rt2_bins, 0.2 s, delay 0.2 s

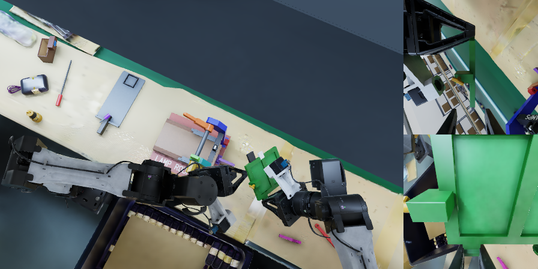R 201 -146 189, -17 57 -80, 79 -41 -46, 18. L 216 -45 249, 62 -58 -53, -17 56 -81, 36. Camera 64 -26 1053, 24 12 -96, 45 -89 0

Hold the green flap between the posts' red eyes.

0 128 128 128 128 128 128 255 128 128 128 128 128 128 157
